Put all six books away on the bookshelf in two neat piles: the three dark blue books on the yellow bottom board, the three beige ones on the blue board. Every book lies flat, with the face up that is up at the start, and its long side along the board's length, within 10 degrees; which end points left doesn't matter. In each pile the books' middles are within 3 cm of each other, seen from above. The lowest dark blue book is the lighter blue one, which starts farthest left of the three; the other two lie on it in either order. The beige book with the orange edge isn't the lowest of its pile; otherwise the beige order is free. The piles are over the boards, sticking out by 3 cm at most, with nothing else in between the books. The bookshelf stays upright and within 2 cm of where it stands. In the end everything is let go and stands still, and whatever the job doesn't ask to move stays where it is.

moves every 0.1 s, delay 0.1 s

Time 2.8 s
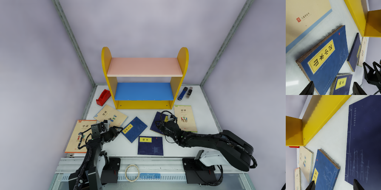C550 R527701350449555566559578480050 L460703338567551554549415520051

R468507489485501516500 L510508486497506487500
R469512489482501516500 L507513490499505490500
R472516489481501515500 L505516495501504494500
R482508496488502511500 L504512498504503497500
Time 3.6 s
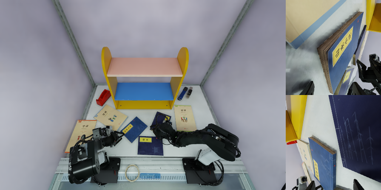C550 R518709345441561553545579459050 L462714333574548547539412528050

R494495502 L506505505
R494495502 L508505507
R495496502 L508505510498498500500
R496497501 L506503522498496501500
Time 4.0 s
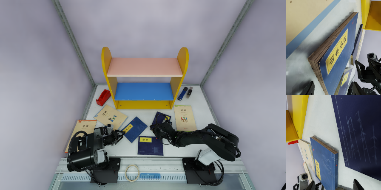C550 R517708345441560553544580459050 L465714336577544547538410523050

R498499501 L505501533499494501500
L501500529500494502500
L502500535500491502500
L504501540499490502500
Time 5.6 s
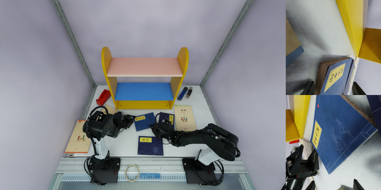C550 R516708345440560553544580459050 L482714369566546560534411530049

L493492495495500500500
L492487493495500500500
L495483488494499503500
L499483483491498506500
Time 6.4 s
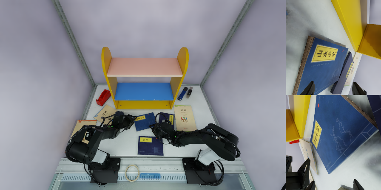C550 R516708345440560553544580459050 L486704360562555556541416537049

L511507471488493512500
L515504470490494511500
L509500480493494508500
L505501488494494507500
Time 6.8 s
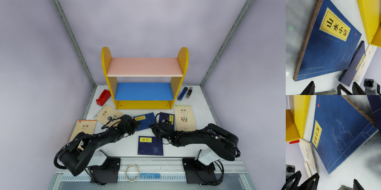C550 R516708345440560553544580459050 L493705349556567549549426545049

L505504491495496506500
L508503491496498505500
L509503491497499505500
L507504494497499504500
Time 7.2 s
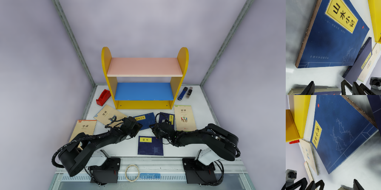C550 R516708345440560553544580459050 L496706345552572546553430549049

L506503495497499504500
L505502496498499503500
L506501496498499503500
L506501496498500503500
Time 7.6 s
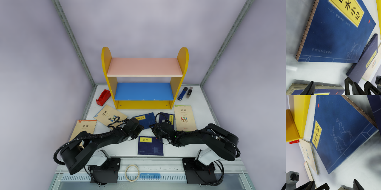C550 R516708345440560553544580459050 L498707343551574544555433550049

L505501498498499502500
L503500499
hold
hold
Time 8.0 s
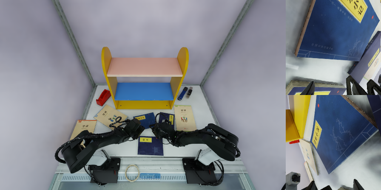C550 R516708345440560553544580459050 L499708342550576542556435551049

hold
hold
hold
hold
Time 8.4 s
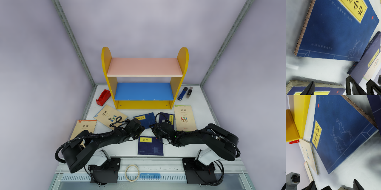C550 R516708345440560553544580459050 L499708342549576542556435551049

hold
hold
hold
hold
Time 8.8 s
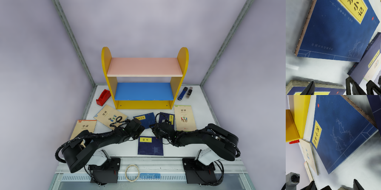C550 R516708345440560553544580459050 L499708342549576543556435552049

hold
R502499503500503500500 L502497502503501497500
R505499506500507499500 L503495504506501493500
R506498509500510499500 L503498505509501491500
R506498511500512500500 L501503504510500489500
R503498511501513501500 L500503502507501492500
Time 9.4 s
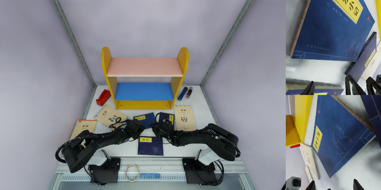C550 R517707347444560557542580457050 L500708342552572546553431549049

R502500511501514503500 L500500503505501495500
R503512504500509501500 L502503504504501496500
R504521499499505501500 L501511502503501497500
R504520498 L498517500
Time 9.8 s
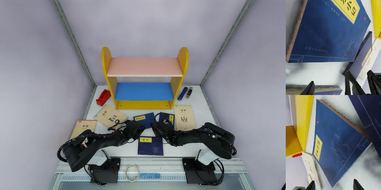C550 R518709350451560563538580453050 L500709343555568549550427546049

R504517496500501501500 L497516499
R503511497 L499510501502501498500
R501509499 L499508501502501498500
R500508501 L498507502
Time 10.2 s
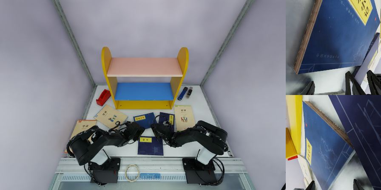C550 R518714350452561563537579452050 L500714343555568548550427546049

R500509503 L496508502500502499500
R500508507 L496505507501502498500
R499508510498499498500 L497502512501503498500
R498509511497497497500 L496501516503505497500
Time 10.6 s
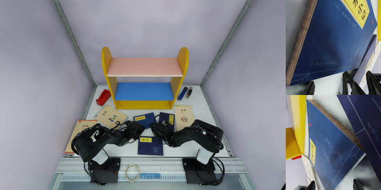C550 R516714352450558565535582454050 L501715346557566550548425545049

R498509510497495497500 L494500518505506496500
R495508512498494497500 L489502519507506494500
R492508515498493498500 L484504519507506494500
R488505518501493501500 L481504523505506496500
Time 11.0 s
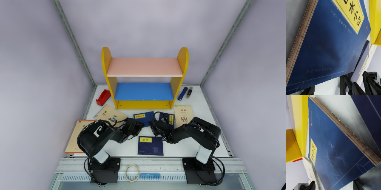C550 R514714358449558564535582454050 L499714353561560552544420542049

R486503520504493503500 L480504526503505499500
R490505512506494504500 L483504521501504501500
R495507506506495504500 L488505515500504502500
R501510499503496502500 L492505505500504501500
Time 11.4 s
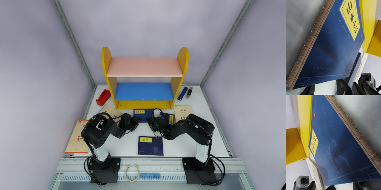C550 R510714364444553564533585459049 L493714363562556554541417539049

R506512497 L495505502499504501500
R507510497 L494505501500503501500
R507508498 L493506504
R507508495 L492505508
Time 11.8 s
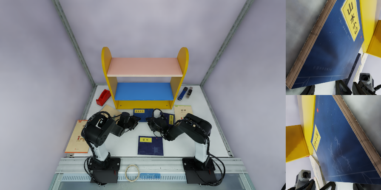C550 R509714364441549564531587462049 L492714365564556552541417538049

R508507492 L491503513
R507504492500499498508 L490499519
R506502492500499498508 L490494524503499503500
R506503492499499497500 L491487528505497504500
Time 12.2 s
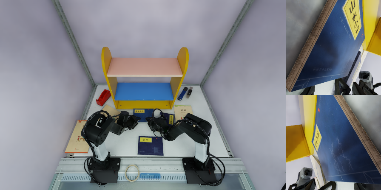C550 R509713365441548565530588463054 L492714365568557547540418540049

R507505492498499496500 L492480532508496504500
R508505493498500496500 L494474534511495504500
R508505493498500496500 L496468536513495503500
R507505496499500497500 L496460537515495503500
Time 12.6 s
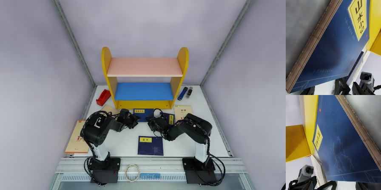C550 R509713365441548565531588463057 L492715365567561541542422547049

R506504499 L497452538517496502500
R504505505 L496446537520496501500
R503506510 L496443536522496500500
R502507514498499498500 L496445536522496500500
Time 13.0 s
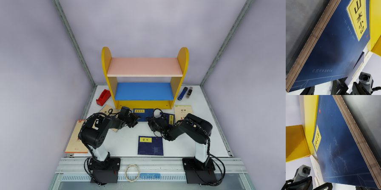C550 R510713365441548565531588463057 L492712365566565538544426550050

R501508515498499498500 L496449536522496500500
R497506511499497499500 L496455536521496500500
R494504507499496499500 L496460535522496499500
R495504503499496500500 L496475527520496500500
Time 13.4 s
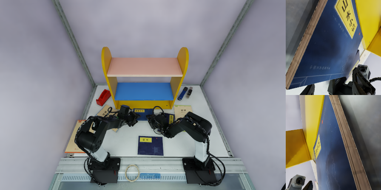C550 R510713370442549566531587463057 L492707366566565539544426550050

R496504501499497500500 L495488519519496501500
R498504500 L495497513518496501500
R498504500 L495501506517496501500
R498504500 L494503501515496501500
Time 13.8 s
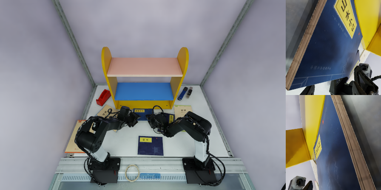C550 R509713370442549565532587463057 L492708365565563542544423546050

R498504500 L494503497512497501500
R498504500 L496498494509498500500
R499504499 L501493492507499499500
R500504499 L502489491506500498500
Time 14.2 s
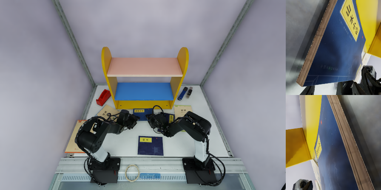C550 R509713371441548565532587463057 L490711364562561549545421542050

R501504499 L502487491506500497500
R501504499 L501488492505500497500
R501504498 L501490491504500498500
R501504498 L501491490503500498500
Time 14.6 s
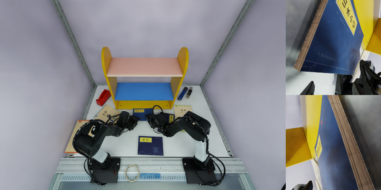C550 R509713371440548564532588464057 L491709361562559551544420540050

R501504498 L500492491503500498500
R502504499 L499495493
R501504499 L498497495
R501504499 L499497495
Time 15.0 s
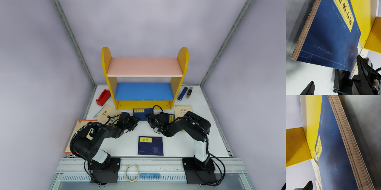C550 R509713371440548564532588464057 L492707360562558552544419538050

R501504499 L499497495
R501503499 L499497495
R502504498 L499497497
R502503498 L500497499
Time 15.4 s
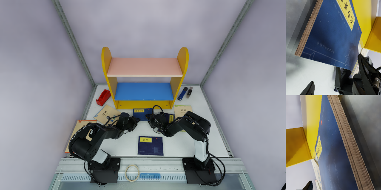C550 R509713371440548564532588464057 L491707359562558552544419539050

R502503498 L501497501
R502503498 L501498501
R501503498
R501503498
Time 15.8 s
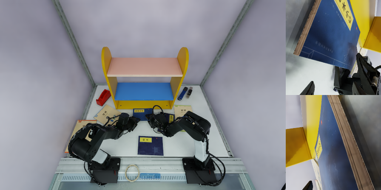C550 R509713371440548564532588464057 L491707359563557553543418537050

R501503498
R501503498
R501503498
R503497496500501507468 L493504488495501504500
R504492494500502516468 L487508476490502508500
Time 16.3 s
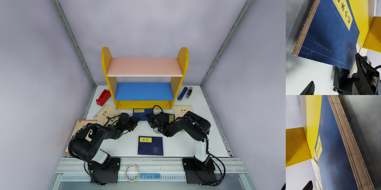C550 R509714371441549564532587463049 L491707359563557553543418537050

R503483495502504522460 L484508462488502511500
R502478500503505525472 L483511452486502513500
R503490499500503516482 L486516459487502512500
R506506494496501510490 L486518458487501513500
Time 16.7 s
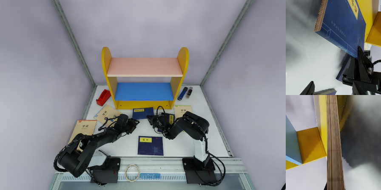C550 R509708371435533568512593466011 L490703350562562549547421540050

R506503494496501510490 L486518455487499514500
R507502495497501510490 L487515452489499513500
R505499494498501507490 L486512452490497513500
R503496494499501504490 L485515453490496513500
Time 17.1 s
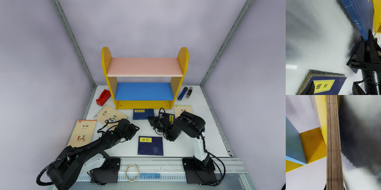C550 R511709370433529569503593464011 L489703337559569543555428542050

R502494493 L485516455490495514500
R502489495500501503490 L487515456491495513500
R500483496502501504490 L489513457492495513500
R498477497504501505490 L490510461493494512500
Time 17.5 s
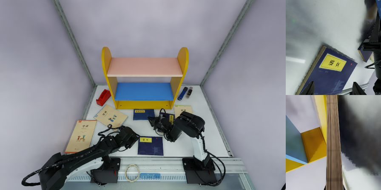C550 R512709369433528569502593464011 L491704322555575536561434544050

R498475495506501505490 L490513464494495513500
R498471493508501506490 L492514466494497513500
R497467492510500506490 L495514466495499513500
R496468495510500506490 L494509480497497510500
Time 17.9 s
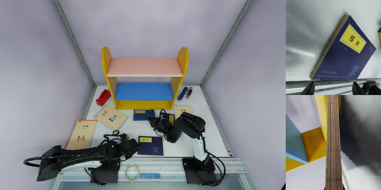C550 R512709367434528569502593464011 L492707307551582528569442544050

R495461495514499506490 L495504493499497507500
R494455494518498506490 L497498503501497503500
R491458510518498506490 L499496505502498502500
R487462527518497507490 L499496504502499502500
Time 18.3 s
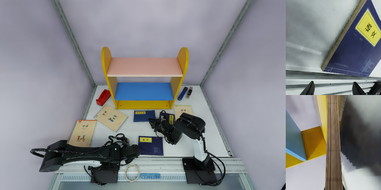C550 R512709365434528570505594467011 L492710302546585525573448545050

R484465540517497508490 L499496504502498502500
R483466548514498508490 L499496504502498502500
R484467548511499508490 L499496505502498502500
R485468556509501507490 L499496505502498502500
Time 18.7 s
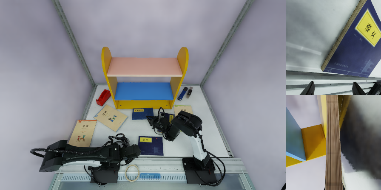C550 R508709371431525568506596471011 L492710302546585525572447545050

R500500500500500500490 L500500500500500500500
R500500500 L500500500
R507496498
R504496500
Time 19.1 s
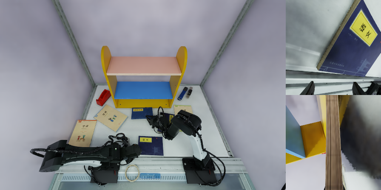C550 R507710372429524566506596471011 L493708303547584526572446544050

R504496499
R504494497 L492499504500499500500
R504491494 L486496508
R505488491 L479493514501498499500
R504485490 L473494517501499499500
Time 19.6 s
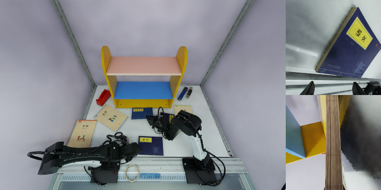C550 R508709371430525566506596471011 L491706306548583529568444547050

R501481493503502502490 L469497520502500499500
R498477496505502504490 L467501522502502499500
R497477499506502504490 L474506513501505501500
R496474500507502505490 L480505512502506500500
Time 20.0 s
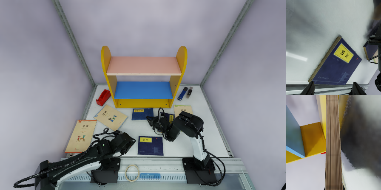C550 R508709369431526567507595470011 L482700317550577539557436551050

R495470500509502506490 L484503514503506497500
R494467501510503507490 L482499523505503494500
R495466502510502507490 L490500515504505495500
R494463503511502508490 L494498514506506495500
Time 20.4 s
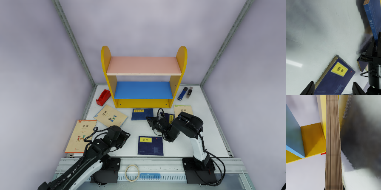C550 R508709369432526569508595471011 L473699326549574546552433553050

R493459503512502509490 L494498519507505494500
R492455504513502510490 L485498529508499494500
R493454504513502511490 L490498524507501495500
R492452505514502511490 L491497523509501495500
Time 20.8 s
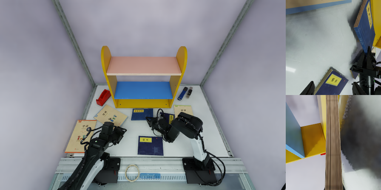C550 R507709368433526570508596472011 L466698334548571552546429554050

R492451505515502512490 L488495526510499495500
R492449505515503512490 L484496529510496495500
R492448505516502513490 L486497526510497495500
R492448506515502513490 L496497517509501496500
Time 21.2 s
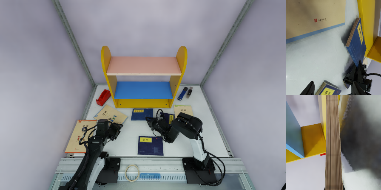C550 R507708368434526571509596473011 L459698342545566560538425554050

R493448506515502514490 L497496514509501497500
R493448507515502514490 L497496513508500497500
R493448507514501514490 L494498513506498497500
R494448507514501514490 L496500510505498497500
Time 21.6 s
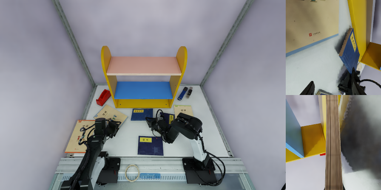C550 R507708367435526571510596474011 L456697347544562565534421552050

R494448507514501514490 L498501508505499497500
R493449506514501514490 L498501507504499497500
R493451506513501514490 L497500507504498497500
R494459504511500512490 L498499508504498497500
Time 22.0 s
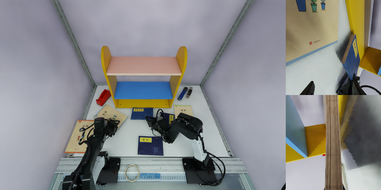C550 R506705368435522573507597477011 L453698350542561568532421552050

R496469504508500510490 L498499507504498496500
R498480502505500507490 L500500504503499497500
R499489501503500504490 L501501502502500497500
R500494501 L503501500502502498500
